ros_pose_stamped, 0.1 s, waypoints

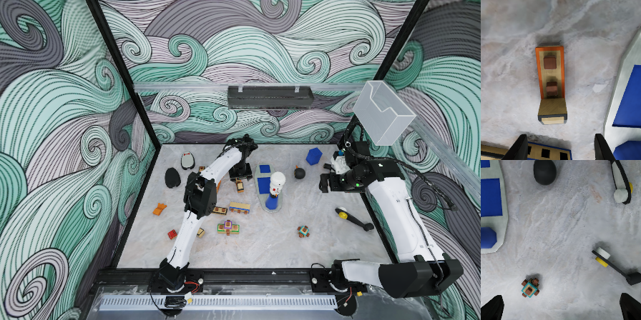R 273 -294 243, 39 -1 -92, 0 -100 1, 98. L 415 57 83, 5 -3 -100, 19 -98 4, 57. Camera -138 68 869, 66 -1 -75, 0 -100 0
right_pose: {position: {x: 0.2730, y: -0.2941, z: 0.2431}, orientation: {x: 0.980, y: -0.001, z: 0.199, w: 0.004}}
right_gripper: {position: 0.0978}
left_pose: {position: {x: 0.4152, y: 0.0573, z: 0.0833}, orientation: {x: 0.995, y: 0.094, z: 0.023, w: 0.019}}
left_gripper: {position: 0.0568}

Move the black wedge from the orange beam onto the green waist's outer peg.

right_pose: {position: {x: 0.2721, y: -0.2943, z: 0.2425}, orientation: {x: 0.979, y: 0.003, z: 0.206, w: 0.003}}
left_pose: {position: {x: 0.4119, y: 0.0580, z: 0.0738}, orientation: {x: 0.994, y: 0.105, z: 0.005, w: 0.004}}
left_gripper: {position: 0.0557}
